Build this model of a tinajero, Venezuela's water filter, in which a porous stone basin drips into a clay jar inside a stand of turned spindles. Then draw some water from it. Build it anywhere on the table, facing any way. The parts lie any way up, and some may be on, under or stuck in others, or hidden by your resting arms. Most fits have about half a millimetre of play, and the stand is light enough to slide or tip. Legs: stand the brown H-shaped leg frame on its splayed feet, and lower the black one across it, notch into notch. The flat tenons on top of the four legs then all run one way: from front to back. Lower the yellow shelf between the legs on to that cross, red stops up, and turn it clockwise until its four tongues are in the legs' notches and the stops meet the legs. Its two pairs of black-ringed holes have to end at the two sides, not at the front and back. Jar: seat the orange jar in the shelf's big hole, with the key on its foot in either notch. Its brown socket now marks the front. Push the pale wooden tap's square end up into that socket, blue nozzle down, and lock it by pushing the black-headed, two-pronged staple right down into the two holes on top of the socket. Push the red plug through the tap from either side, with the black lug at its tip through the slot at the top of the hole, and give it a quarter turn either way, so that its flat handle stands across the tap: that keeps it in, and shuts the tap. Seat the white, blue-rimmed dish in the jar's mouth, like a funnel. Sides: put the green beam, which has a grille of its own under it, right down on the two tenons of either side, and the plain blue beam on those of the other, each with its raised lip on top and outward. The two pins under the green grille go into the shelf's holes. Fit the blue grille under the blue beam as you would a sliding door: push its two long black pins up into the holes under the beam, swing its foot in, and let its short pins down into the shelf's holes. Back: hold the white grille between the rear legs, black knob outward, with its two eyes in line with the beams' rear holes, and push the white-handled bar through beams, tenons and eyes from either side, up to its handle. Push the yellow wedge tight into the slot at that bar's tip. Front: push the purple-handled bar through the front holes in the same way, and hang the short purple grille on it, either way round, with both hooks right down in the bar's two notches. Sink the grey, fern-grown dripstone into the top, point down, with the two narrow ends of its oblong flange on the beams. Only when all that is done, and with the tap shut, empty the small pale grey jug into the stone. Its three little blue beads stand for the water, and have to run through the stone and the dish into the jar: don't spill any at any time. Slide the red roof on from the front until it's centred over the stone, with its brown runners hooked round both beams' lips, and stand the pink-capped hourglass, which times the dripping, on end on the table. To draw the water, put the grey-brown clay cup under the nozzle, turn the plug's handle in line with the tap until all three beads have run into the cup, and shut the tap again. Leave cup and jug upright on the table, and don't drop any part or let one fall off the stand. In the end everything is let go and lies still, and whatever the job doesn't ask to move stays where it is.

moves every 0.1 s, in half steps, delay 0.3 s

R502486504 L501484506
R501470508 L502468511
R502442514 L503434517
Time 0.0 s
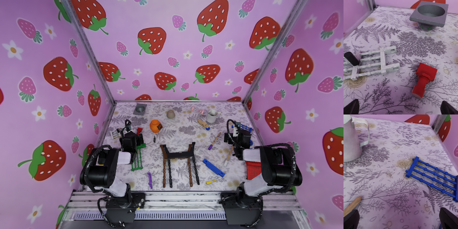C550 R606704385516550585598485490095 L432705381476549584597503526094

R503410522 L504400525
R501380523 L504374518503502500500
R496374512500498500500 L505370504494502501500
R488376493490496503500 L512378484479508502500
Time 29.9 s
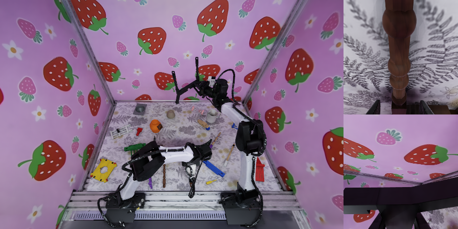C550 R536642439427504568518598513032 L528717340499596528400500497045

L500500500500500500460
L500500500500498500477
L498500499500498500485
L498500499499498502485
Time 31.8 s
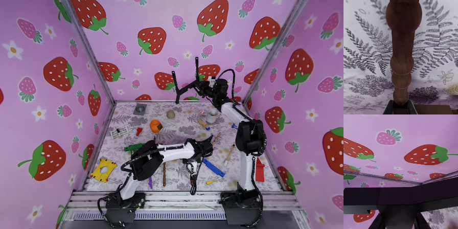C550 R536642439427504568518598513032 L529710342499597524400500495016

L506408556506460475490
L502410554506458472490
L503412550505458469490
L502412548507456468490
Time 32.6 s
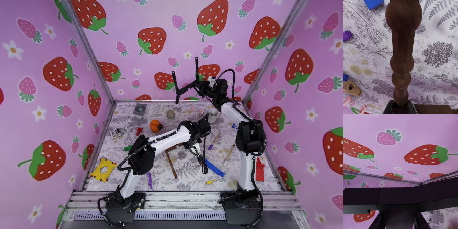C550 R536642439427504568517598513032 L530691359509596526411520458016

L509380549514456451490
L509372549516456447490
L509370549518456446490
L509368552517456443490
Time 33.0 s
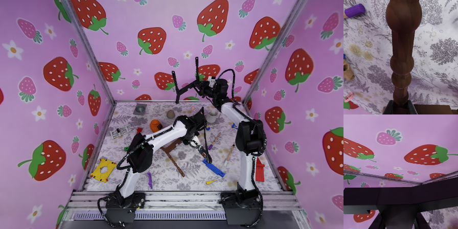C550 R536642439427504568517598513032 L527688365513596527425527439016

L511370553517456443490
L511370553518458441490
L512370551519458440490
L512368551519460440490
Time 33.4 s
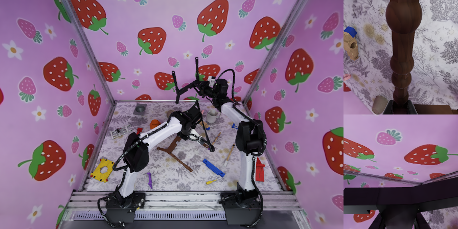C550 R536642439427504568517598513032 L525682371520593531446536424016

L509370552519460437490
L506378549518460439490
L504384548516460437490
L506384549516462437490
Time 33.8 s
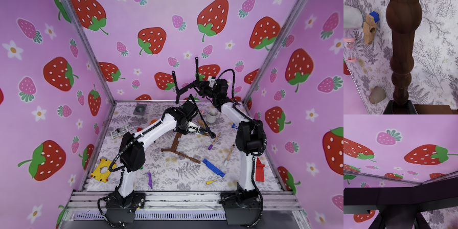C550 R536642439427504568517598513032 L523675378528589537470545416016

L507382548519464434490
L508378550520464433490
L508376550521464431490
L508372553522466429490
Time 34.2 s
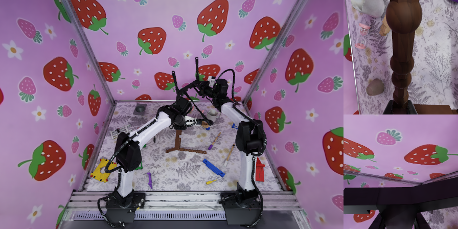C550 R536642439427504568517598513032 L520673384533584542496546411016

L508374553523468428490
L506374552526468427490
L505374551527470426490
L506372552529470424490
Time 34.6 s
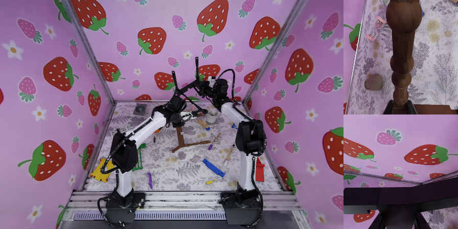C550 R536642439427504568517598513032 L516672390539579548522543412016

L505372554530472423490
L504370555531472421490
L501376553534474420490
L500378550535476419490
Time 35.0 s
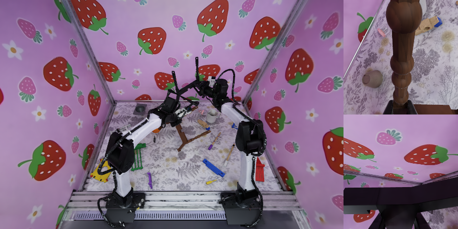C550 R536642439427504568517598513032 L512674395543572554546534418016

L497388548538478418490
L496394546539480417490
L499402539543484422490
L502406534545486426490
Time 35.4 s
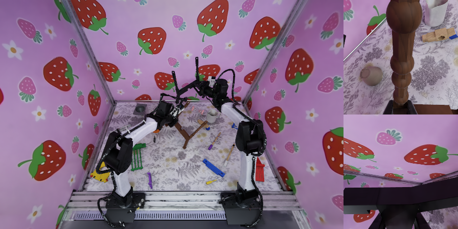C550 R536642439427504568517598513032 L506681400547564561566521428016

L511402533547490433490
L515408531546494444490
L519414529546498454490
L520420527541500461490
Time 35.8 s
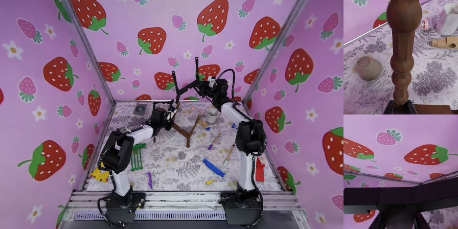C550 R536642439427504568517598513032 L501689401551553568578505437016

L518424523539500467490
L515428521536500472490
L515436516531502475490
L515442513528502479490
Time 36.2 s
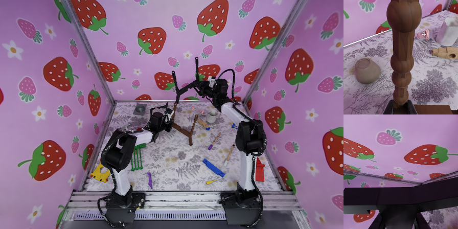C550 R536642439427504568517598513032 L502691403555543572580500440016

L516448512524502481490
L516452509523502482490
L514458508522502484490
L514462505519502484490
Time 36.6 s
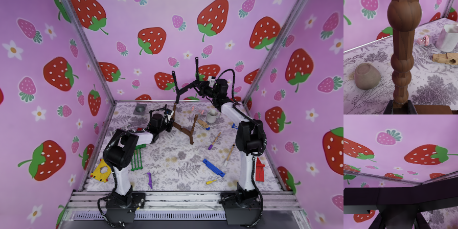C550 R536642439427504568517598513032 L503690404556537574580500440016

L512462504518502486490
L513462502517502487490
L512462501516502489490
L510462503514502488490
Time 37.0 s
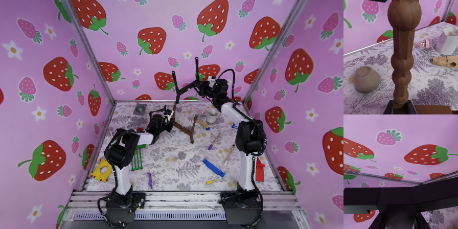C550 R536642439427504568517598513032 L503690404557534575580500440016

L509462504514502488490
L510462503514502488490
L510462503513502489490
L508462503513502489490
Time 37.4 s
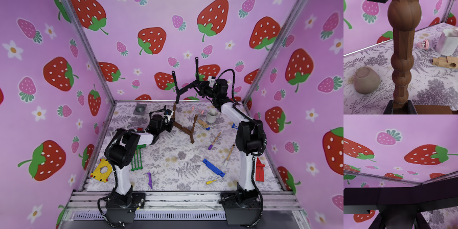C550 R536642439427504568517598513032 L503690404557533575580500440016

L506462505512500491490
L506464505512500491490
L507464508512500491490
L505466506512502494490
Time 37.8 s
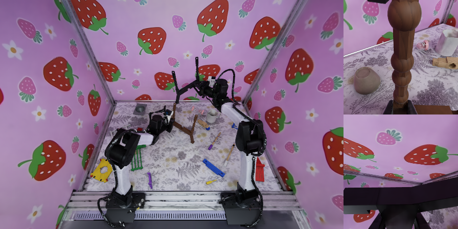C550 R536642439427504568517598513032 L503690404557532576580500440016

L505468506511502496490
L505474504510502497490
L502480504507500498490
L502482504
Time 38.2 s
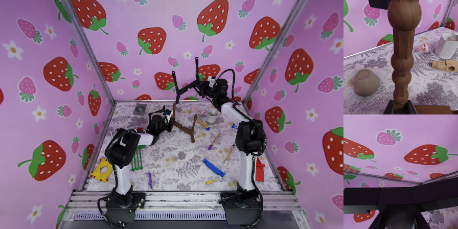C550 R536642439427504568517598513032 L503689404558529576580499440016

L500488503
L500490503
L500492503
L500492503
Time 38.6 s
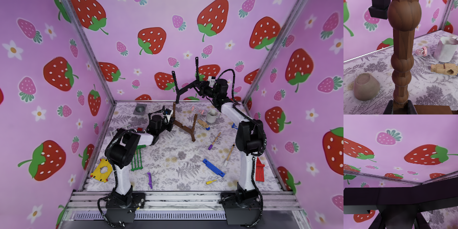C550 R536642439427504568517598513032 L504687405558527577580499440016

L500492503
L500492503
L500492503
L500492503
L500492503
L500492503
L500494500
L500496500
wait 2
L498504499
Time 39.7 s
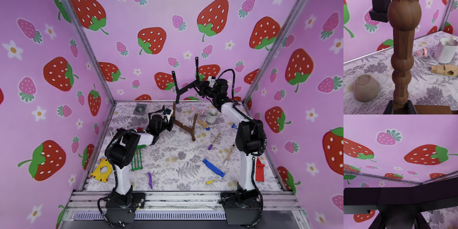C550 R536642439427504568517598513032 L504687405558526577580499440016

L496510499503500500490
L496516499
L497516498
L495528496502502501490
L494540495500502500490
L492550494
L494556491
L494558488492502504490
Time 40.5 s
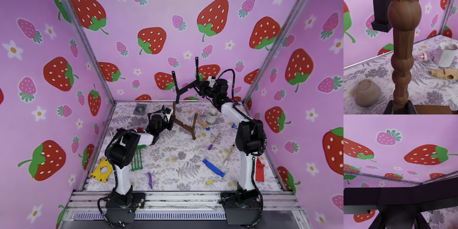C550 R536642439427504568517598513032 L504684406559521578580501440016

L494552488492502504490
L496546489492502504490
L494548491492502504490
L494548491492502504490
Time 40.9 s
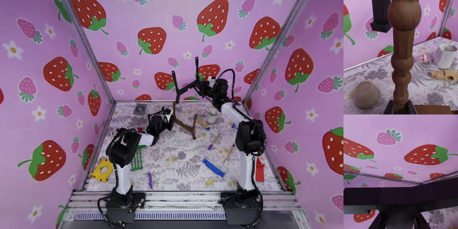C550 R536642439427504568517598513032 L504685406559520578579501439016

L494544491492502504490
L495532494495500504490
L496512499
hold
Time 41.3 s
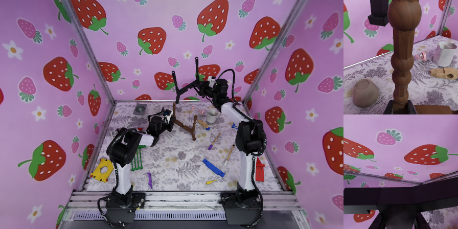C550 R536642439427504568517598513032 L504689405560523577579500438016

hold
hold
R513492492
R525482483
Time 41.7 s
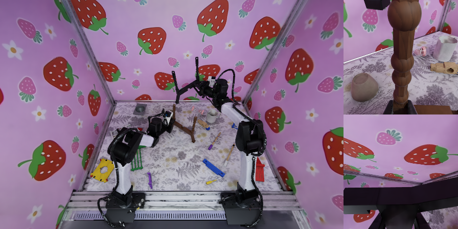C550 R536642439427504568517598513032 L504690404560523577579500438016

R537472463499498502490
R550460442497496500490
R556456417498492503490
R551448401499486504490
R539452397501482506490
R518480399501476506490
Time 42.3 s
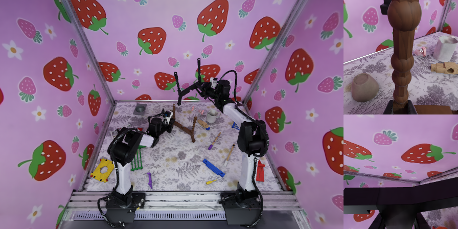C550 R542643435427507568518598509032 L504690404560523577579501438016

R505510402497474508490
R496534405494472508490
R484550417493472510490
R476550428494472511490
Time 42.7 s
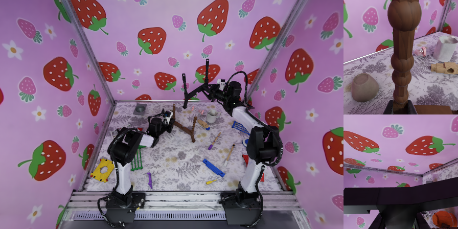C550 R548639422422505562515598510032 L504690404560523577579501438016

R470546433497474510490
R475522447501480508490
R472532457500482507490
R464548461498482506490
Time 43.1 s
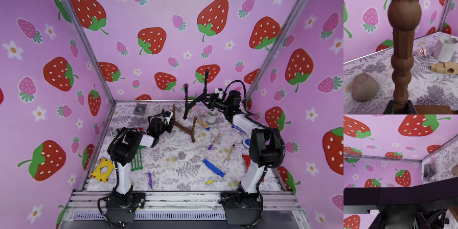C550 R545651413415505553509599505032 L504690404560523577579501438016

R454572461495482506490
R450598466488484506490
R450610473485486507490
R455606477486488505490
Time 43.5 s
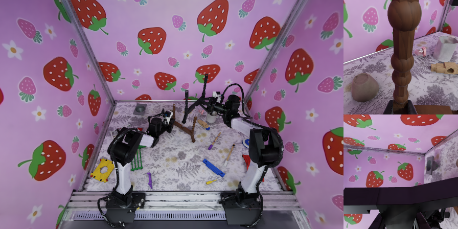C550 R541653409411501547505599509032 L504690404560523577579500438016

R458596476489492504490
R459590475492494504490
R461586476492494504490
R474566481492498504490
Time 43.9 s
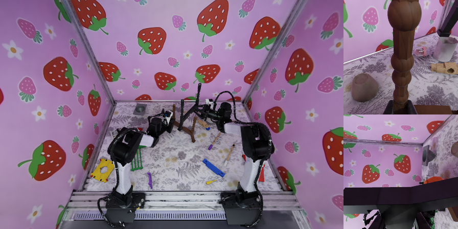C550 R534669406409501541503600504032 L504690404560523577579500438016

R483560485493500502490
R489554484493502502490
R488554486494502501490
R487560483490502500490
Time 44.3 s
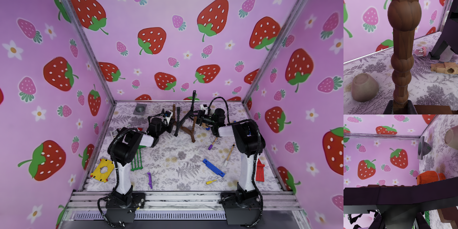C550 R528678404407500537501600503032 L504690404560523577579500438016

R489556484490502500490
R493550485490502500490
R495546486490502500490
R498546486488502499490
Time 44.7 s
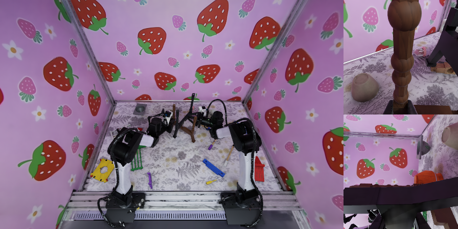C550 R526682403407498537499600504032 L504690404560523577579500438016

R496548485488502499490
R497550483488502499490
R497548483488502499490
R498542486487502498490
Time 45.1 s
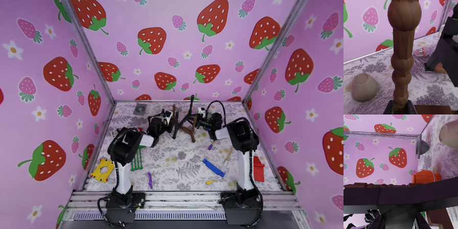C550 R526684403407497537499600505032 L504690404560523577579500438016

R499536487487502498490
R499532487490502497490
R499532487490502497490
R499532487488502499490
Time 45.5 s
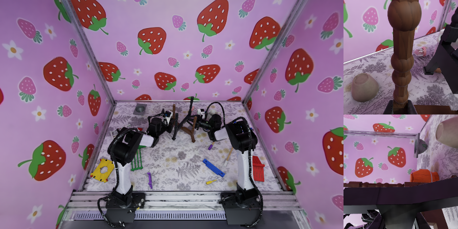C550 R525686402407497536499600505032 L504690404560523577579500438016

R500528490490502497490
R499520494493502500490
R501510498
R500506500
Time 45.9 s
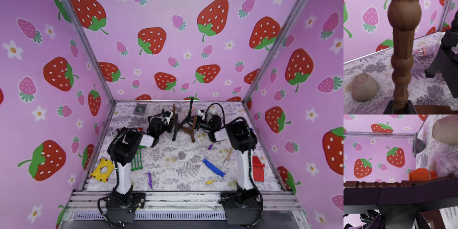C550 R525689401407499537499600502032 L504690404560523577579500438016

hold
hold
hold
hold
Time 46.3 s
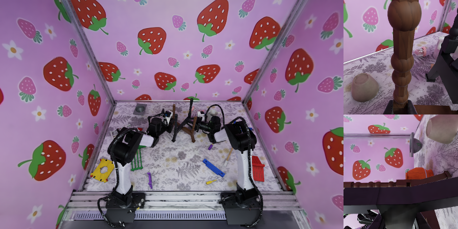C550 R525690401408500538499600500032 L504690404560523577579500439016

R503502502
R508506506501500498490
R508506506
R506502505
R503498502
R503496502
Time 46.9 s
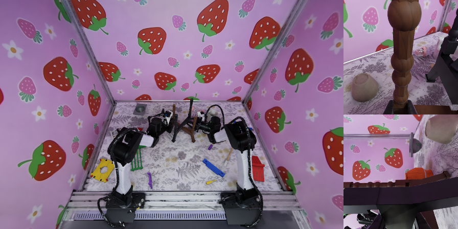C550 R525691401408500538499600499032 L504690404560523577579500439016

R503496502
R502496504
R502496504
R502496504
R502496504
R502496504
R502496504
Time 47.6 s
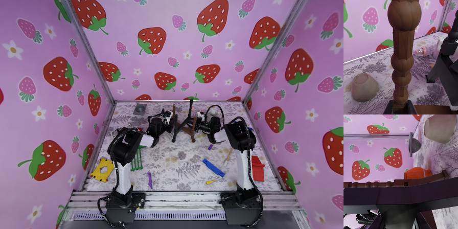C550 R525691401407500538500600499032 L504690404560523577579500439016

R500496503
hold
hold
hold
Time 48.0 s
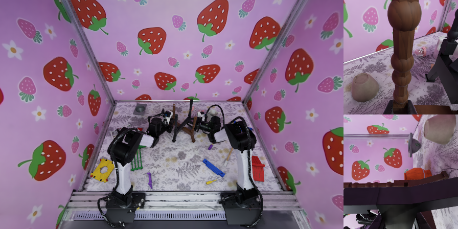C550 R526691401407500538500600500032 L504690404560523577579500439016

R500504500
R500510500
R500516500
R500522500500500503490
R500518500
R501508498
hold
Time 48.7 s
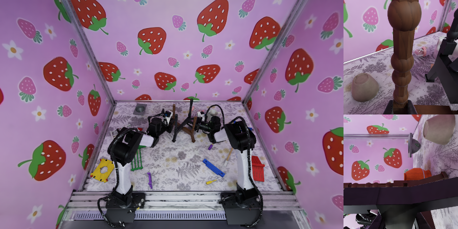C550 R526693402407500538500600499032 L504690404560523577579500439016

R500492500505500504490
R500494500
R500496500
hold
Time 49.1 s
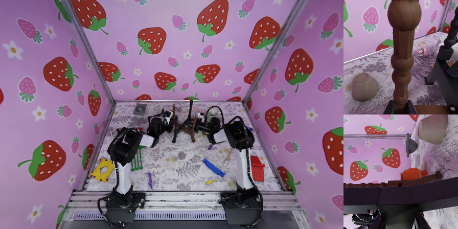C550 R526694402407500538500600499032 L504690404560523577579500439016

hold
hold
hold
hold
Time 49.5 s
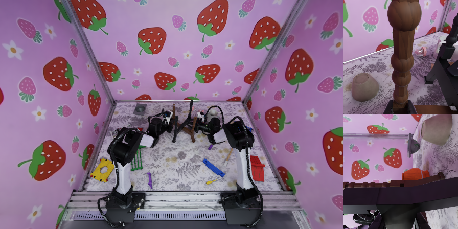C550 R526694402407499538499600501032 L504690404560523577579500439016

hold
R498504499
R497508498500500497490
R497508498
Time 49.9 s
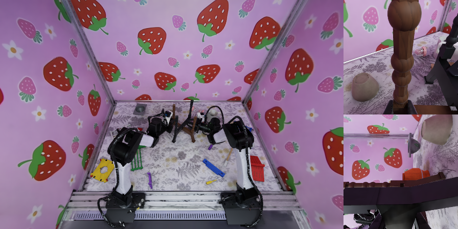C550 R526694401407498538499600501032 L504690404560523577579500439016

R497508498
R497506498
R497506498
R497506498
R497506498
R497506498
R497506498
R497506498
R498504499
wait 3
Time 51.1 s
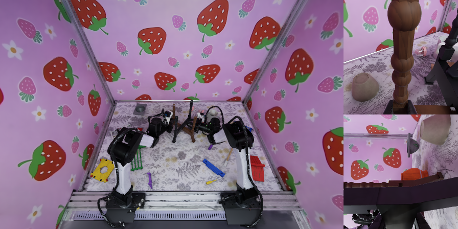C550 R526695402407499538500600501032 L504690404560523577579500439016

hold
R500502500
R500504500
hold
R500504500
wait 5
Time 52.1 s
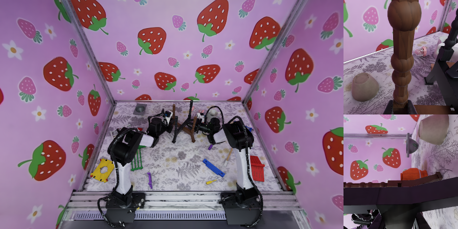C550 R526695401407500538500600500032 L504690404560523577579500439016

hold
hold
R500500500
hold
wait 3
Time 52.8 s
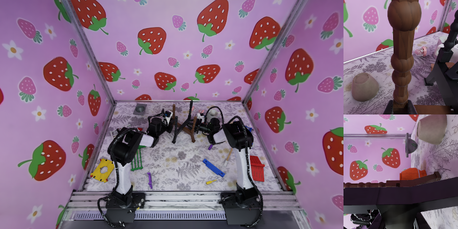C550 R526696401407500538500600500032 L504690404560523577579500439016

hold
hold
hold
R500504500
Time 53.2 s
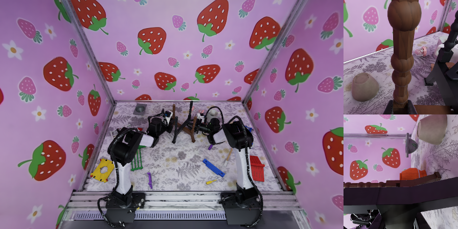C550 R526696401407500538500600500032 L504690404560523577579500439016

R500506500
R500510500
R500512500
R499510502
R499506502
hold
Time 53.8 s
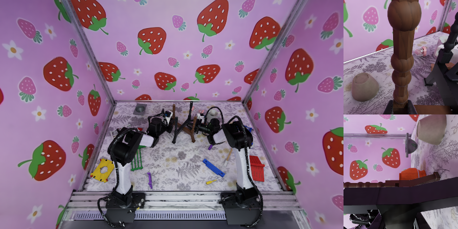C550 R526697401407500538500600500032 L504690404560523577579500439016

hold
hold
hold
hold
